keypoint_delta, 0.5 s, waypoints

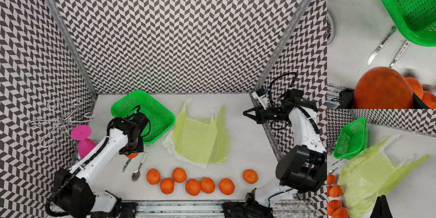R 383 644 486, -67 58 47, 72 35 60, 0. L -161 742 350, -15 98 14, 98 12 17, 61. Camera 903, -1 78 63, 100 1 0

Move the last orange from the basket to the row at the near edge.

R500500500500500500500500500 L508561378542492451553518506
